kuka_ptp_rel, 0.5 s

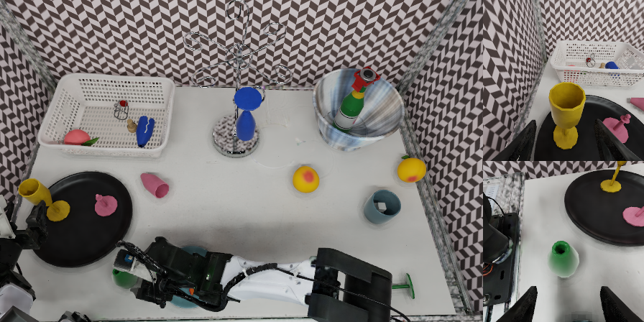R joints 73 113 68 6 -6 -5, 135 202 74, 12 76 -63, 99 -17 -1, 71. L joints 55 65 16 28 52 16, 268 459 141, 97 2 -23, 3 -100 1, 67. Camera -12 4 851, 49 -4 -87, -2 -100 3

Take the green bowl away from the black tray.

R: PTP_REL {A1 -0.03, A2 -0.12, A3 -0.08, A4 -0.03, A5 -0.03, A6 -0.02}
R: GRIP(71.6)
L: PTP_REL {A1 3.16, A2 -2.44, A3 -0.05, A4 -3.91, A5 3.00, A6 1.93}
L: GRIP(68.3)
